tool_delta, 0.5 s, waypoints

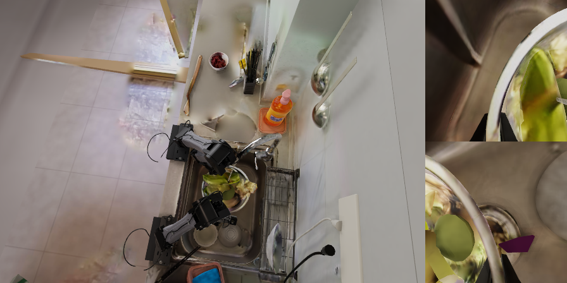R 45 1366 124, 42 88 24, -24 36 -90, 11. L 43 1359 352, 50 87 -2, 25 -16 -96, 13. Camera 1428, 0 94 35, 100 0 0

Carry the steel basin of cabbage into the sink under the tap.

R499503499499499500538 L499498500501500500539
